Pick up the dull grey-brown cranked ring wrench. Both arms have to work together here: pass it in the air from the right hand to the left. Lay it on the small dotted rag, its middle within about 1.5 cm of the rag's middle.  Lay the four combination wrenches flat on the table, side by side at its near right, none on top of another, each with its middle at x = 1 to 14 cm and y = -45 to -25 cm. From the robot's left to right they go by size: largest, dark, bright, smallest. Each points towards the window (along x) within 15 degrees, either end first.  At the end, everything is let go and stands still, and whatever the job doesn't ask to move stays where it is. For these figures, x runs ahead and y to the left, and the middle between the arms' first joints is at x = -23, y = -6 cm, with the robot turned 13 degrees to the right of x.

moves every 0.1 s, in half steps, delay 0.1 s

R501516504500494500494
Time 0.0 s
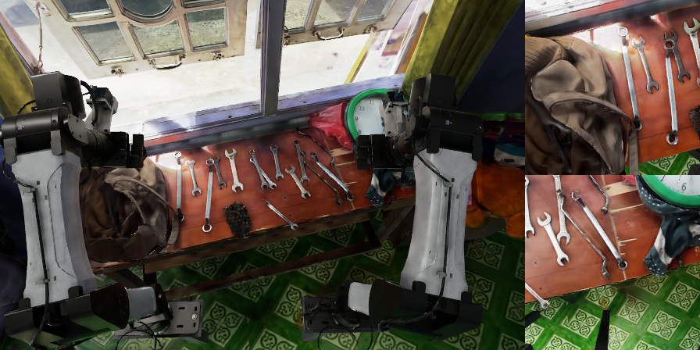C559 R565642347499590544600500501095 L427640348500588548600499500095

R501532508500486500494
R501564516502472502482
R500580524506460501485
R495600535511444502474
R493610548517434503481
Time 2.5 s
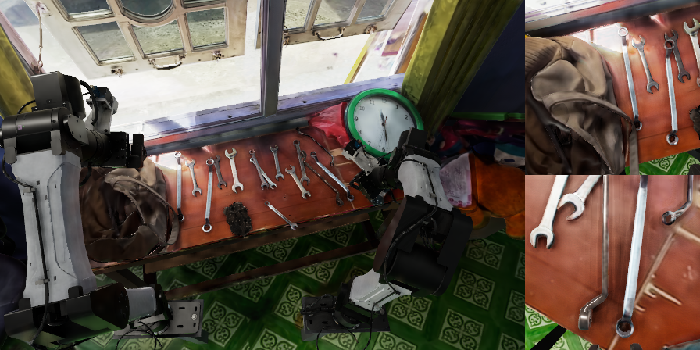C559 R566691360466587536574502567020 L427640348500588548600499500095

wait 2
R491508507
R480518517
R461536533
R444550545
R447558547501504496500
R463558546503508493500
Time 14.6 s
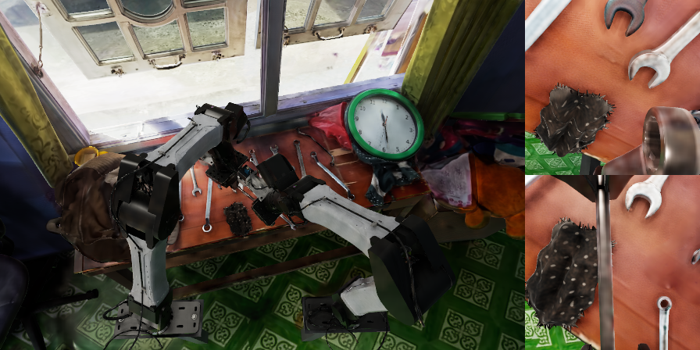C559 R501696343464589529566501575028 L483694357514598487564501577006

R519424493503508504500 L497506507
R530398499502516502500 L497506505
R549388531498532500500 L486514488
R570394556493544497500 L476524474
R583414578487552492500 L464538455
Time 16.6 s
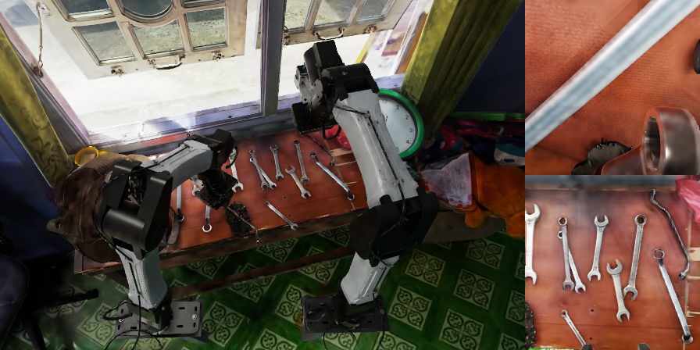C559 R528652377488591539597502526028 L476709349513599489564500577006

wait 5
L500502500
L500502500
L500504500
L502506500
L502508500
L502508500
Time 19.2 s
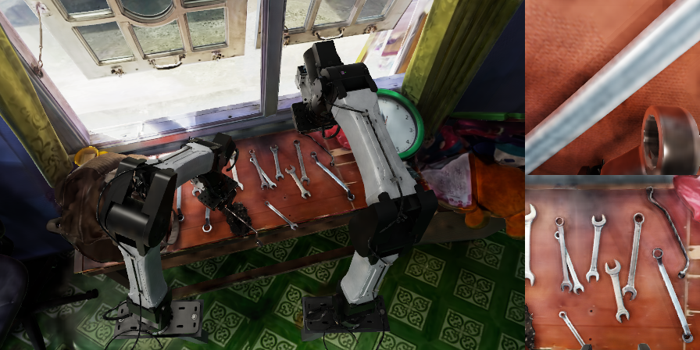C559 R528652377489592539597502525028 L476713349513598488564501577023

L500504498
R500504502 L500496498
R501510504 L500490498
R503516506 L500482500
R501520508498500498500 L500476500
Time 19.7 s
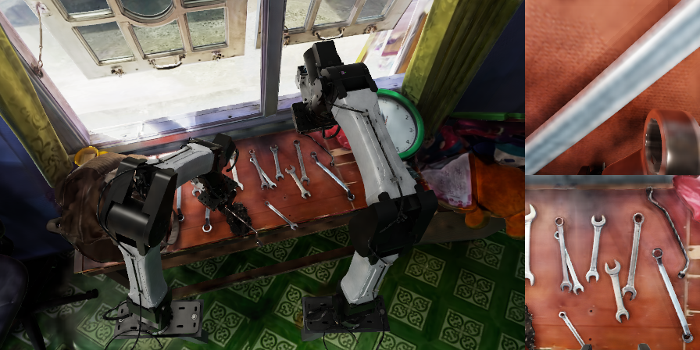C559 R529652378489591539597502524028 L476713349513598487564501577023

R501526508 L500472500
R501528508496500499500 L500466502
R501528508 L501460508
R503526506 L502460510
R501528506496502499500 L501458508
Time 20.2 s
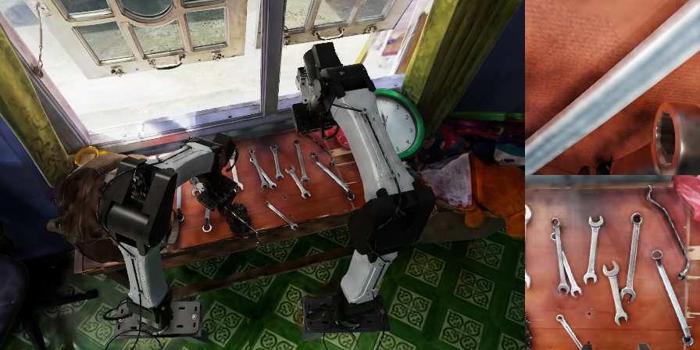C559 R529655379489592538597502524028 L476712348513598486564503577023

R501528508 L501458506
R501530508 L501454506506500499500
R503530508496502499500 L502452510508500499500
R503530508 L502450510508500499500
R504530510496502499500 L502450510508500499500
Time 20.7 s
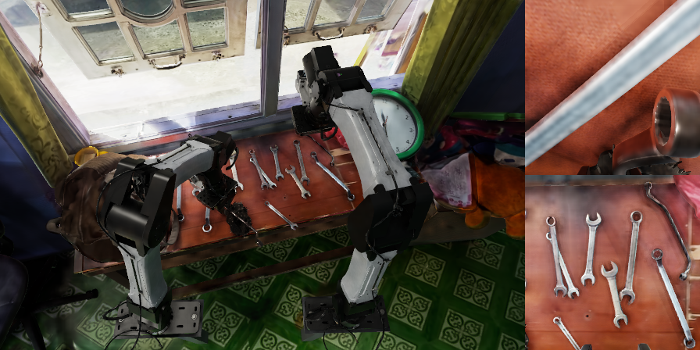C559 R529658380490593536597501523028 L476710348512598485564504577023

R503530508 L499450508508500499500
R503532508496502499500 L499450508508500499500
R503532506 L499450506508500499500
R503530508494502499500 L499450508508500499500
R503530508 L497452509508500499500
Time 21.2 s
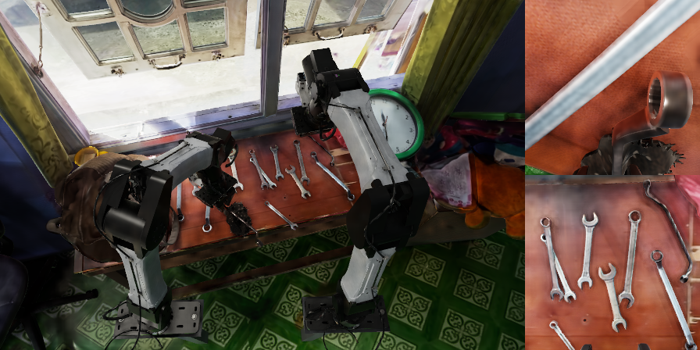C559 R530661381491593535597501522028 L476707348512598485564504577023

R503530508 L497452509508500499500
R503526508496502499500 L497450509508500499500
R501526506 L497450509508500499500
R503530506 L495450509508500499500
R503530506496502499500 L495450507508500499500
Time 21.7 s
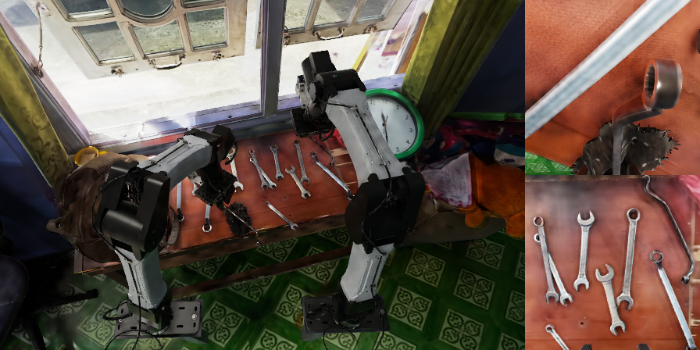C559 R530665383491594533598501522028 L476704348512598485564504577023

R505530505 L495452507506500499500
R503530506496502499500 L493452507506500499500
R503532506 L491450507508502499500
R503532504494504499500 L489450506508502499500
R505534503494504499500 L488450504508502499500
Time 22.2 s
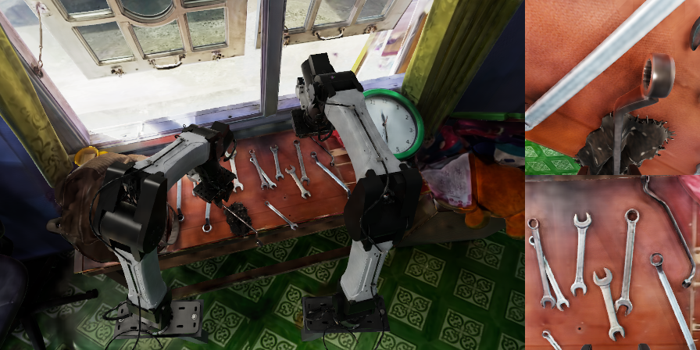C559 R531668384492594532598501521028 L475701348512598485564504577023

R505532505494504499500 L489448506508502499500
R505532505496504499500 L488450504508502499500
R505532503496504499500 L488450504508502499500
R503532504496504499500 L488450504508502499500
R505532503494504499500 L488448504508502499500
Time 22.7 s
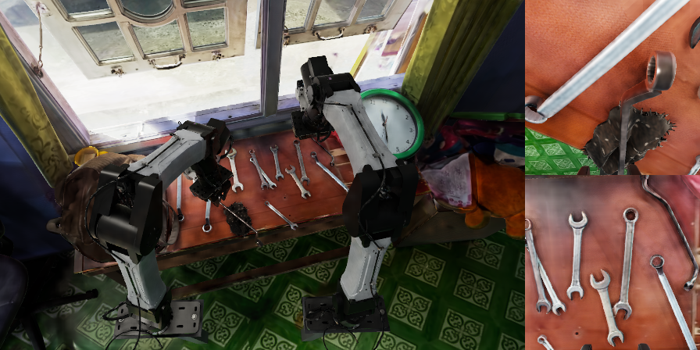C559 R531671386492595531598502520028 L473698348512598485564504577023

R505534505494504499500 L488450504508504499500
R507534503494504499500 L488450504508504499500
R505530503496504499500 L488450502508504499500
R505530503496504499500 L488450502508502499500
R505532503494504499500 L486448502508502499500
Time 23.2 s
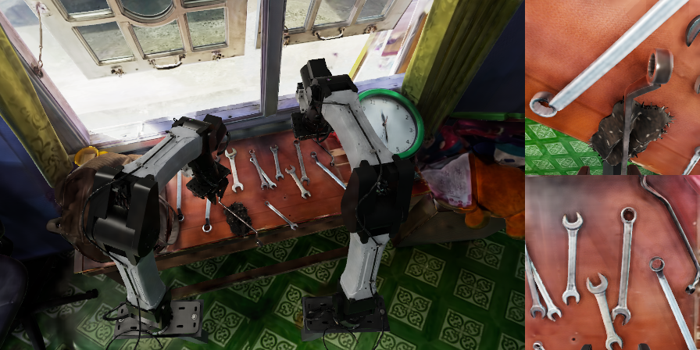C559 R532674387493595529598502519028 L472695348512598485565504576023

R505536503494504499500 L486448502508502499500
R505536503494504499500 L486450502508502499500
R505532503494504499500 L488450500506502499500
R504532501494504499500 L488450500506502499500
R504530501494504499500 L490452502508502499500
